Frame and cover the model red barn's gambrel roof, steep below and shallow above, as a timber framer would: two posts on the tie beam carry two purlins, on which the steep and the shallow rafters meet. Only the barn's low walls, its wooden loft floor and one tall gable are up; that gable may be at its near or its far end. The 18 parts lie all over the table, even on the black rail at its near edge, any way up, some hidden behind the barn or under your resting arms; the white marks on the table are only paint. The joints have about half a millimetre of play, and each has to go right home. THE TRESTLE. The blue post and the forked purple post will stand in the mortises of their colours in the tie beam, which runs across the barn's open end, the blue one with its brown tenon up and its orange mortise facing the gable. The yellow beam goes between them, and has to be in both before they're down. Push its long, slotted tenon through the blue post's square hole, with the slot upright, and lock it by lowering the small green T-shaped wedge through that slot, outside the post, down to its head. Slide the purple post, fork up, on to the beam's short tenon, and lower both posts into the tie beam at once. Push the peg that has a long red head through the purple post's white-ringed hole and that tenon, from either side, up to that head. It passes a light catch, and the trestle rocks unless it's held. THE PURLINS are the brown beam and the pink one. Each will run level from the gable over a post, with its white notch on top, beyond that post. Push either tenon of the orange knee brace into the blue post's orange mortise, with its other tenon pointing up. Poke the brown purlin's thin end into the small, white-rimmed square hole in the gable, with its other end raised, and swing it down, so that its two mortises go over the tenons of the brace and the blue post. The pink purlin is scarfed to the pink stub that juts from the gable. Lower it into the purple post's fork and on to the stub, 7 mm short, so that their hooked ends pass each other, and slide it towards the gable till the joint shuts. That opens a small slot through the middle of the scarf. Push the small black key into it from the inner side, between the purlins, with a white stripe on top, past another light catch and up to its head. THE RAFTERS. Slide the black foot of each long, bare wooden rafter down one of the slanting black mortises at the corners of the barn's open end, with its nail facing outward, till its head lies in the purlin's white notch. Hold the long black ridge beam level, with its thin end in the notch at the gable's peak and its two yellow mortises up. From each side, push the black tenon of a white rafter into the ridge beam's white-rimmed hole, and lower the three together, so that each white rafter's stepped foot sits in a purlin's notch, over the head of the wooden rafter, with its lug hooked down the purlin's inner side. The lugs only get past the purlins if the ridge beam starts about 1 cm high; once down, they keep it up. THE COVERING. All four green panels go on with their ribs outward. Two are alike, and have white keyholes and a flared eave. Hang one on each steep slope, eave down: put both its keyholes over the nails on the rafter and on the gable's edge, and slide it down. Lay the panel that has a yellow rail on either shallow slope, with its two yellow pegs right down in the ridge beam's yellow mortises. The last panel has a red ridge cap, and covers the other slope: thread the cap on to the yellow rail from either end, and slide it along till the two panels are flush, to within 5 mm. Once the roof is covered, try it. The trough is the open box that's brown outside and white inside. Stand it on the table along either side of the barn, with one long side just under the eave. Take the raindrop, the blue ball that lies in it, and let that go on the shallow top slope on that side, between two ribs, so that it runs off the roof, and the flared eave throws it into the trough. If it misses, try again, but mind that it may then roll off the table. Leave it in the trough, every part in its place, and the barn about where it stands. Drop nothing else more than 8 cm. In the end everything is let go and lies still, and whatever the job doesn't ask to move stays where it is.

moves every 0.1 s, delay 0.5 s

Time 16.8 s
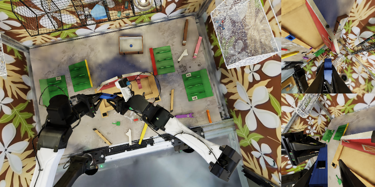C585 R465659261411539525546568557047 L454660261556561556485441579018

R494487505503501504500
R496486505503501504500
R496487505502501503500
R497487505502501503500
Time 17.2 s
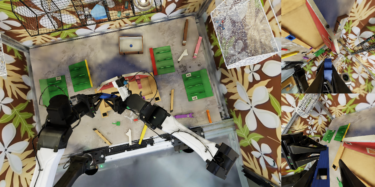C585 R462660261411539524545569557047 L454660261556562556485441579018

R497490504502501503500
R499495503
hold
hold
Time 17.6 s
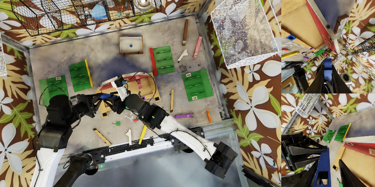C585 R461660261411538524545569557047 L454660261556562556485441580018

hold
hold
hold
R501501500500500500460
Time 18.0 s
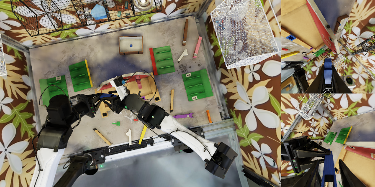C585 R460656262410535525543569559047 L454660261556562556485441580018

R501501501500500500460
R501501500500500500475
R501501500500500499482
R500501499500500499482
R501501500500500500482
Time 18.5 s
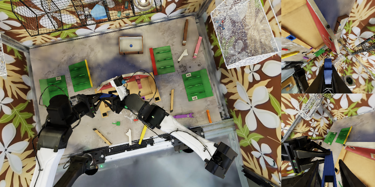C585 R460656262410535525543569558036 L454660261555562556485441580018

hold
hold
hold
hold
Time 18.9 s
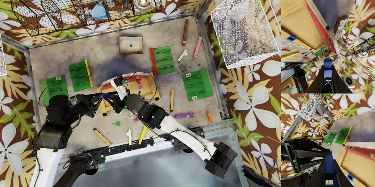C585 R460656262410535526543569558019 L453660261555562556485441579018

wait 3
L500500500500500500490
L498500501
L498500501500499500514
L498500500500499500513
L499500500500500500511
L496501502
L494502503500497503500
L493503504501496503500
L493503504501496504500
L494503503501497503500
L496502502500498502500
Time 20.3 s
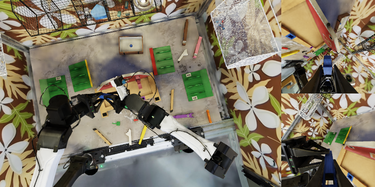C585 R460657262410535526543569558019 L455660261558561555486442580029

L497502502
hold
hold
hold
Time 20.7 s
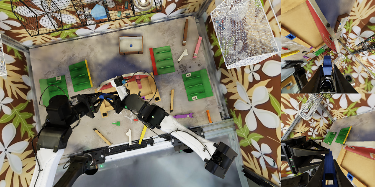C585 R460657262410535526543569558019 L454660261556561556485441580029

hold
L497497496
L493493493
L490489490
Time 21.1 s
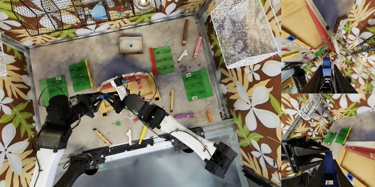C585 R460657262410535526543569558019 L453660261555562556485441579029

L489485487
L490483486
L491482486
L487488489500501502500
L484493491501501504500
L481499494501501507500
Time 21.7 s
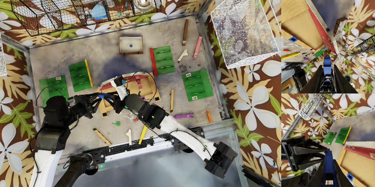C585 R460657262410535526543569558019 L451660260553563557485441579029

L478502495501501509500
L477502497502501510500
L474502498503500511500
L467504498503499515500
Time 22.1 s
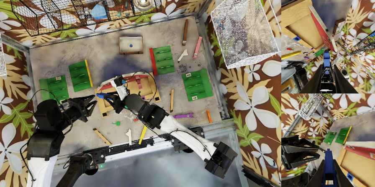C585 R460657262410535526543569558019 L447656257552563558485440579029

L460506498504499518500
L469504498503500514500
L466505498503500516500
L464507498503500517500
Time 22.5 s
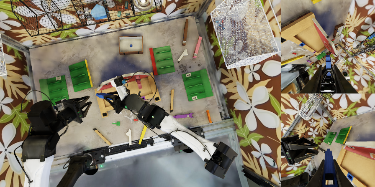C585 R460657262410535526543569558019 L440657256547566558490438578029

L462507498503499517500
L459509497503499518500
L458512496503500520500
L469511497502500515500
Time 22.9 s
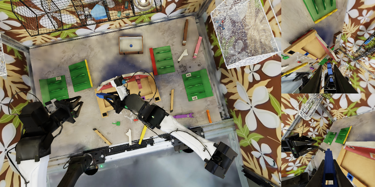C585 R460657262410535526543569558019 L430659256536570561498435576029

R500503498503494495490 L483507499501501510500
R501508497506489489490 L494502501501501505500
R501511495507484485490 L497501501501501503500
R501515494508482482490 L498501500
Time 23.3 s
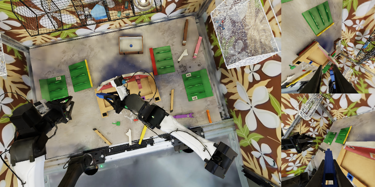C585 R460657262410535526543569558019 L418661256523573564507433574029

R501525491507480480490 L498501500
R502534488506480477490 L498502500
R504537487505479476490 L499501499
R505535488505479476490 L499501500
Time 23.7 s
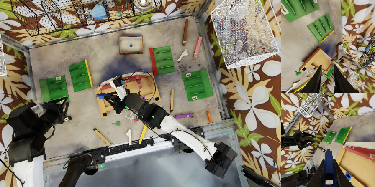C585 R461656262410537523543564563019 L413663255516574565514433573029

R505533487505479477490
R506532485505479477490
R508533484505479476490
R509533484505479476490
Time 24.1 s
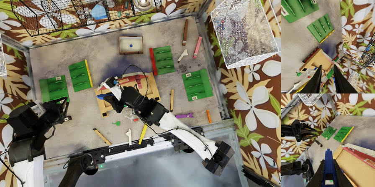C585 R460657261413548513539550577019 L413663255516574565515433573029

R509533484505479476490
R510533483505479475490
R511533483505480475490
R512533483505480475490
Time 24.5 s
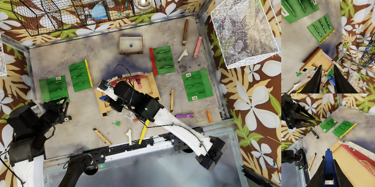C585 R459661260422562504532535588019 L412663255516574565515433573029

R514533483505480474490
R514533484505480474490
R515533484505480474490
R517532484504481473490
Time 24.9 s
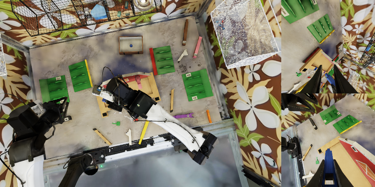C585 R459665258433574498520521596019 L412663255516574565515433573029

R518531484505481473490
R518530485505481473490
R520531485505481473490
R520530485505481472490
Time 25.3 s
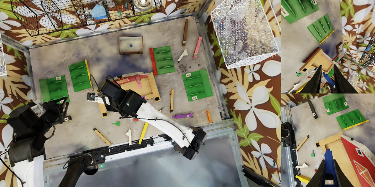C585 R458669256448585495504508600019 L412663255516574565515433573029

R520531487502486476490
R520529489500491481490
R520527490498495485490
R517526492497496487490
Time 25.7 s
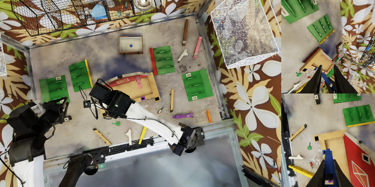C585 R458674253464593497487498599019 L412663255516574565515433573029

R515526491497497488490
R513523491496498489490
R513524490496498490490
R511524490496499491490
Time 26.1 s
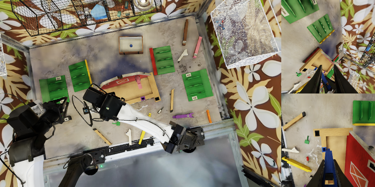C585 R459678252477597500474493596019 L412663255516574565515433573029

R511523490496499491490
R510518491496499492490
R509514491496499493490
R510514490496499492490
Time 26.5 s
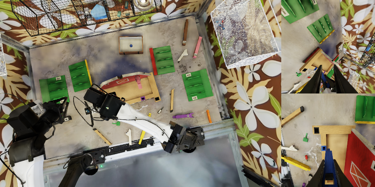C585 R460680252480598501471493596019 L412663255516574565515433573029

R510514490496499492490
R511514490496499492490
R510514491496499492490
R509513493496500493490
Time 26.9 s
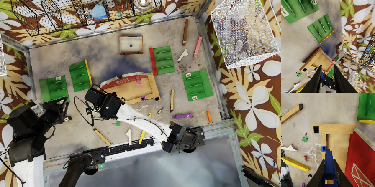C585 R461683252481598501471493595019 L412663255516574565515433573029

R507510496497500495490
R504505498498500497490
R502500499
hold
